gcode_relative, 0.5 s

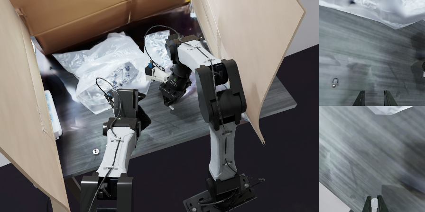R 343 -136 51, -7 32 -94, 48 -82 -31, 9. L 301 -3 90, 46 -27 -85, 12 -93 36, 24. Camera -188 130 1048, 46 -20 -86, -41 -91 0

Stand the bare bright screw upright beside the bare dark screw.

T1 G91 G1 X-1.2 Y11.2 Z7.0 A7.0 B10.3 C-16.0 S0.0
T2 G91 G1 X-2.9 Y-26.5 Z-0.5 A-7.4 B-8.1 C2.2 S23.7
